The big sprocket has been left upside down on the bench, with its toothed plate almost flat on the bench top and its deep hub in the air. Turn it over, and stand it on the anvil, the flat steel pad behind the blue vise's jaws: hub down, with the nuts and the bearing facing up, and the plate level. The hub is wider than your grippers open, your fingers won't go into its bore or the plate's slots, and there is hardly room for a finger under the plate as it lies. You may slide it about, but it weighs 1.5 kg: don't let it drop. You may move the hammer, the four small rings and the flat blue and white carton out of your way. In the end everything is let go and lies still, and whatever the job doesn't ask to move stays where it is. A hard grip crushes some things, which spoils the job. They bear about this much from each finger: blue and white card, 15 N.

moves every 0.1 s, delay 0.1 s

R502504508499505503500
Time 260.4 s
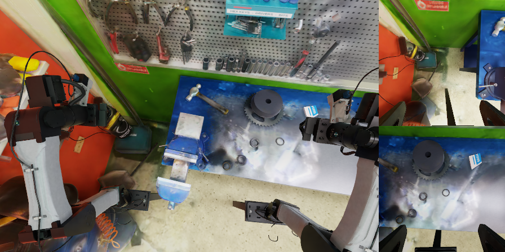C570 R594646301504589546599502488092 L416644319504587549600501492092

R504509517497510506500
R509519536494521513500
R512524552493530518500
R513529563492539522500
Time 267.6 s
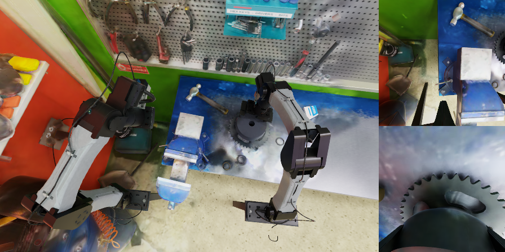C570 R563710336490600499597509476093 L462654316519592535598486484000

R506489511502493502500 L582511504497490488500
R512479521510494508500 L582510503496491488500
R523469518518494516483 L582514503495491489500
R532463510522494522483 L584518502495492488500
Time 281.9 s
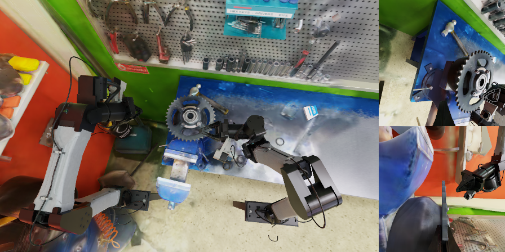C570 R502669308400499502501400496006 L450656323548579537582444513000

R502514508495505498495
R503514507494504498495
R503514506494504498495
R503514506494504498495
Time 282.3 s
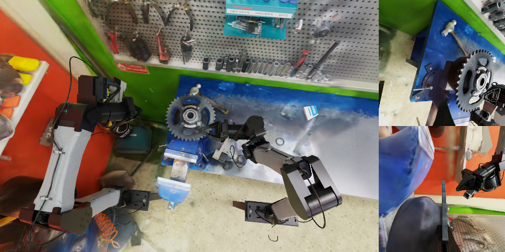C570 R502670309400499504501400495006 L450656323548579537582444513000

R503514506494504498495
R503514506493504498495
R503514506493504498495
R503513506493503498495
R503514506493503498495
R503514506493503498495
R504508503493503498514
R504503500493503498508
R511503494493502498508
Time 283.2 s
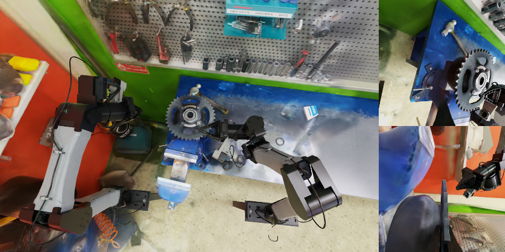C570 R502670310400499507500400493012 L450656323548579537582444513000

R516500484493498500500
R524501479492498500507
R529501475491498500506
R533498476492499501511
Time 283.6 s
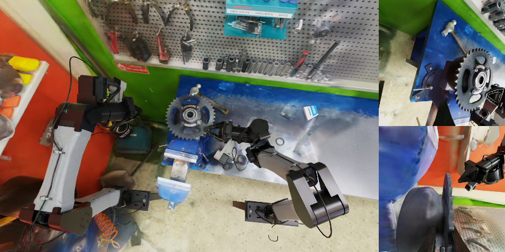C570 R508671309401501516498400493020 L450656323548579537582444513000

R534495477492500502508
R533490481493500502508
R530486483493499503505
R521486485494497503500
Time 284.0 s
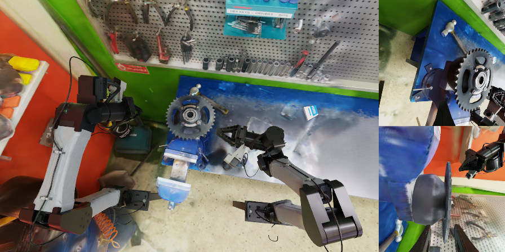C570 R519671308404502527496400495031 L450656323548579537582444513000

R514489484493494503500
R505493483492491503500
R500495482493490503500
R497497482492489503500
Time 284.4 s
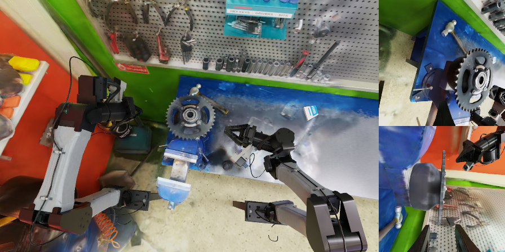C570 R526668309406501534496400494034 L450656323548579537582444513000

R497497482492489503500
R497496482492489503500
R497496482492489503500
R497496484493490503500
R497497486494492502500
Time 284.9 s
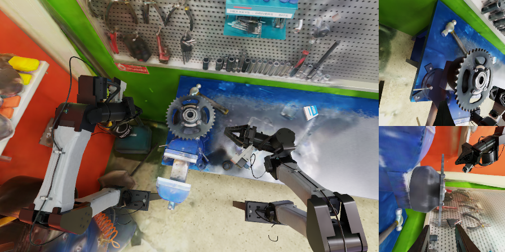C570 R526667308405501532497400496034 L450656323548579537582444513000

R498499489495494502500
R499499492497495501500
R499500496498497500500
hold
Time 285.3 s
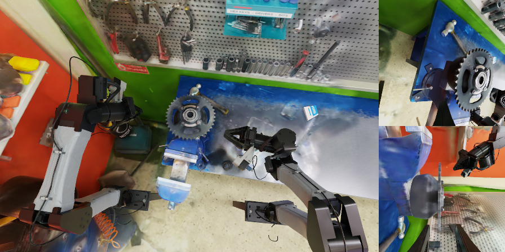C570 R525667305403501526499400501034 L450656323548579537582444513000

hold
R500498501
R500498502
R500499502
R500499502
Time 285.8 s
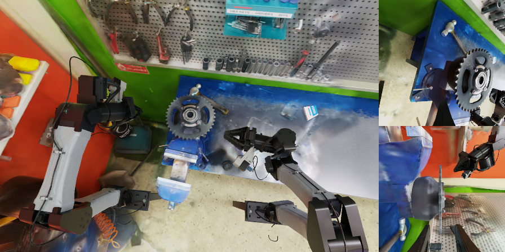C570 R525667304403501525499400502034 L450656323548579537582444513000

R500499502
R500498502
R500498502
R500498502
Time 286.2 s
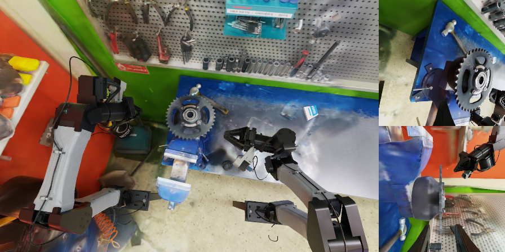C570 R525667304403502525499400502034 L450656323548579537582444513000

R500498502
R500498501
R500498501
hold
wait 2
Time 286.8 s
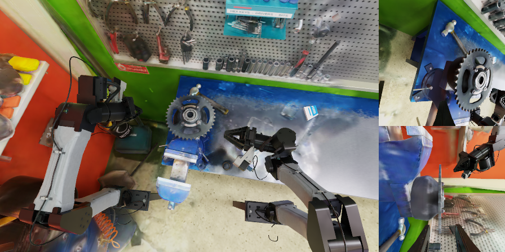C570 R525667304403501525499400501034 L450655323548579537582444513000

hold
hold
hold
hold
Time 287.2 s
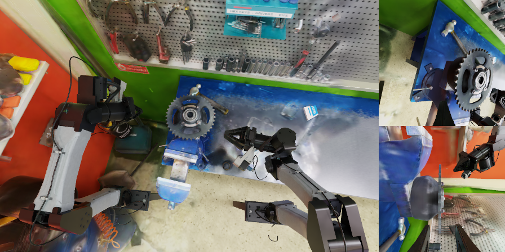C570 R525667304403501525499400501034 L450655323548579537582444513000

hold
